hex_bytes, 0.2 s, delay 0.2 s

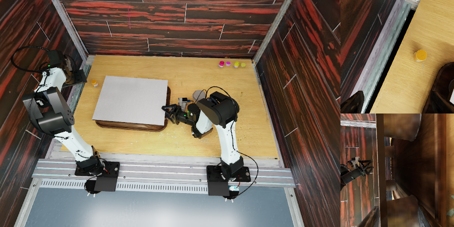R -19 833 502, -87 19 46, 19 98 -4, 51. L -491 736 623, -20 83 52, 93 0 36, 87. Camera 886, 1 86 50, 100 -1 0

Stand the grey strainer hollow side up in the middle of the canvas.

80986274D61F8387DD645800800800800800800092
